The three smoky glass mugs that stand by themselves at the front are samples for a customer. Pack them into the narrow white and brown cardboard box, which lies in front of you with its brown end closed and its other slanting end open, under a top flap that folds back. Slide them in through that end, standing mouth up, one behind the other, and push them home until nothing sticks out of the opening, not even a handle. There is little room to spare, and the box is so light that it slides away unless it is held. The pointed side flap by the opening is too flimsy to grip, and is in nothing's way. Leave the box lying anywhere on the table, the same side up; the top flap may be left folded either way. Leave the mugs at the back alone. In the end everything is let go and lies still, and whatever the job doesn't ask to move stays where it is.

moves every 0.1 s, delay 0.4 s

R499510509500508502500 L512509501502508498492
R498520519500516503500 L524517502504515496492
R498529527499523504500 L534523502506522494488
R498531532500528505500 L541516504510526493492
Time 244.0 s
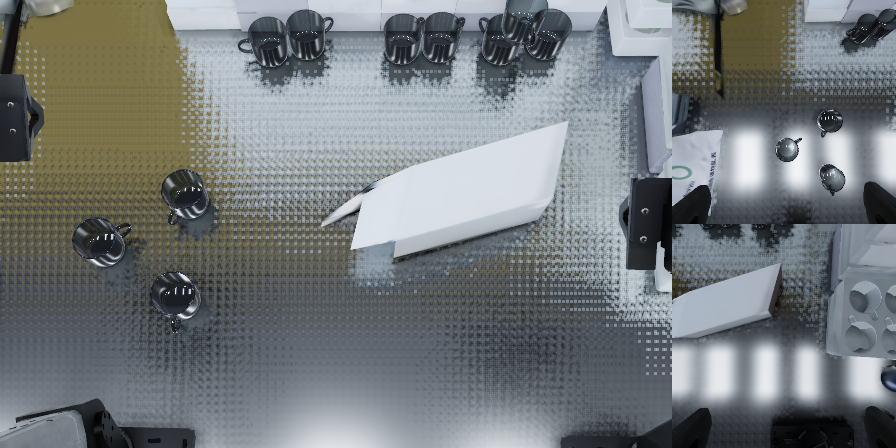C571 R566639298500589546600501499094 L415637321501586551600500498094

R499529534502530505500 L543511506514528492488
R501528534504532505500 L545510507514529492491
R502527535504532505500 L545511507514530491488
R503528535504533505500 L545511507514530491492
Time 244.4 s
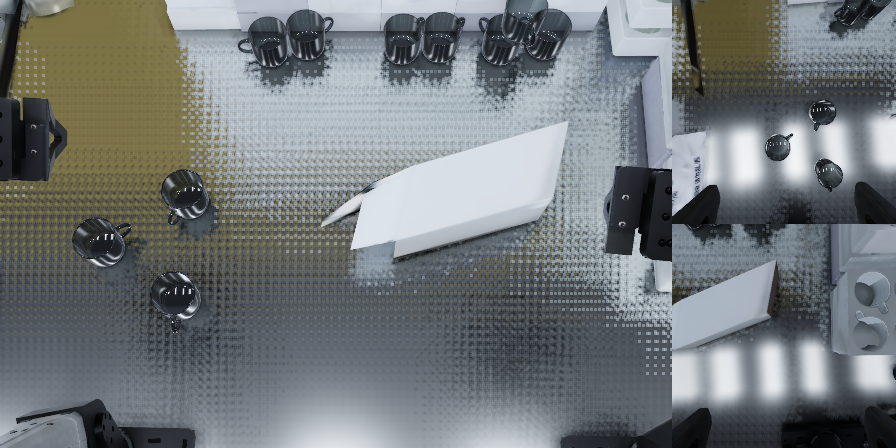C571 R564647303504591542599503485094 L421647321511588547599495485080

R503528535503533504500 L545511507515530490488
R503529534503533504500 L546511506515530490491
R504529533503533504500 L546509505515530490487
R505531531503533504500 L546509505515530489491
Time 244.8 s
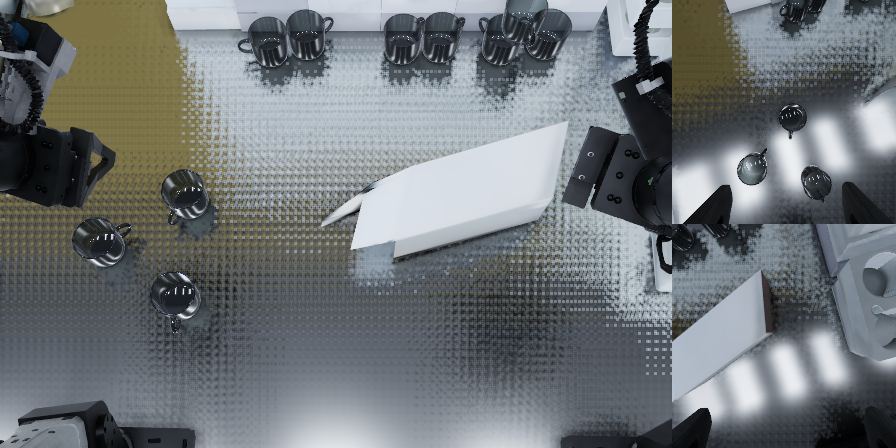C571 R563657312510591540591508459094 L432656322530583546591489461064

R505531530502533503500 L546510505515530489488
R505532530502532503500 L546513505513530489492
R505531530502532503500 L545515505512530489488
R505528531503532503500 L545516504512530489491
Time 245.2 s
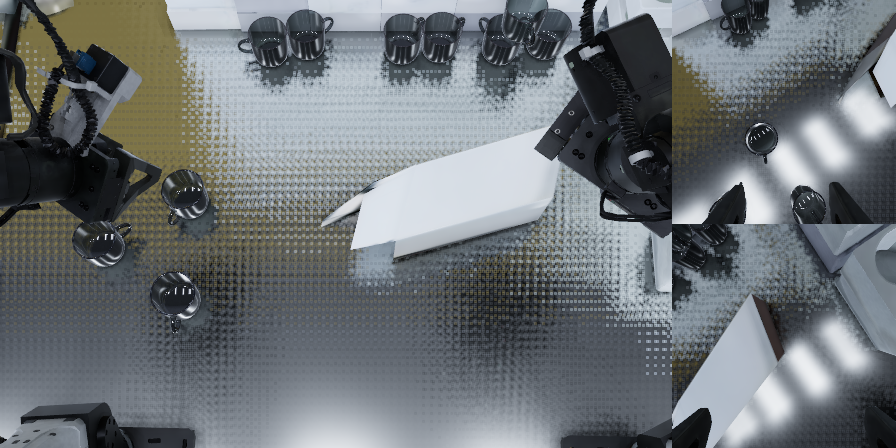C571 R562667322516592536575512435094 L444664322548577542577486438048

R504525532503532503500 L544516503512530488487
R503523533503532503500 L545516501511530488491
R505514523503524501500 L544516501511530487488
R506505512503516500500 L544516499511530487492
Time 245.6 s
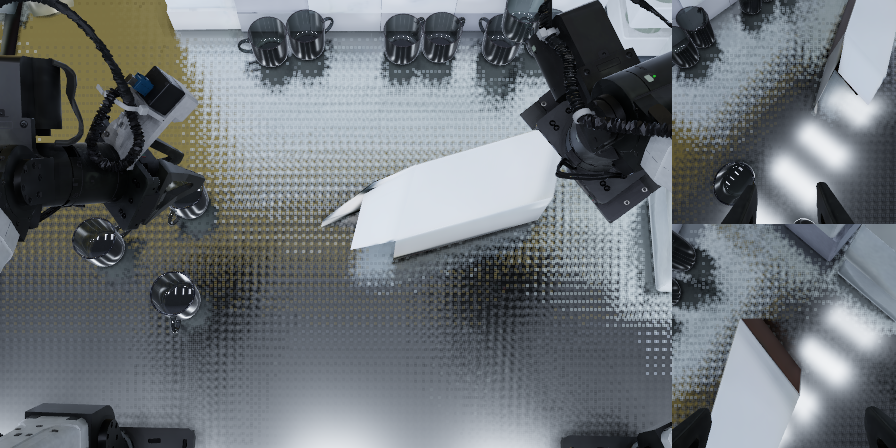C571 R561679329521594528553513416094 L456672323563571532557486419033

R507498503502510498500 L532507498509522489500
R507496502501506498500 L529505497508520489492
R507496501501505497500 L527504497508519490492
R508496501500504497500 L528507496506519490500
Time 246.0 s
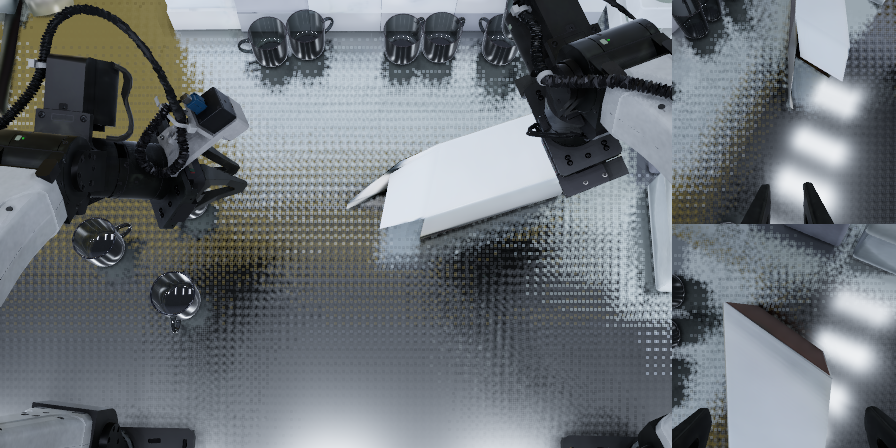C571 R560686337523594524532516407094 L468681325575564518532488406017

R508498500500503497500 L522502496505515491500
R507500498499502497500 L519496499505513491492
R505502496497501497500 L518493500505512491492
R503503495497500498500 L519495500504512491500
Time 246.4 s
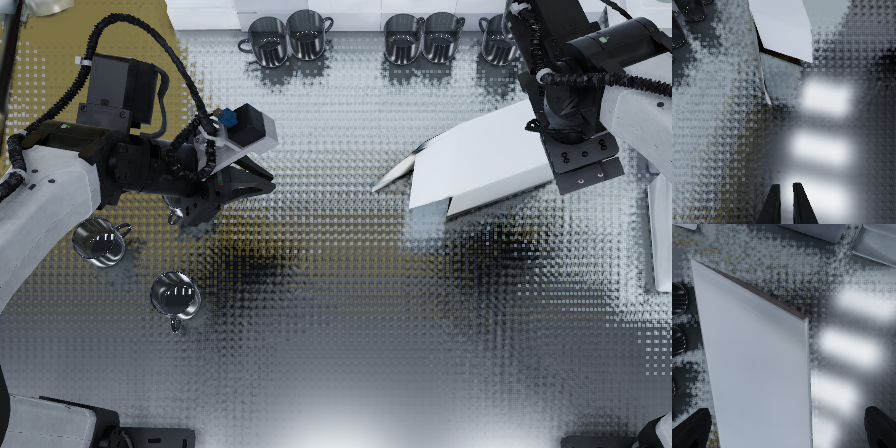C571 R560685338523594526528519406094 L475687324580560507516491402008

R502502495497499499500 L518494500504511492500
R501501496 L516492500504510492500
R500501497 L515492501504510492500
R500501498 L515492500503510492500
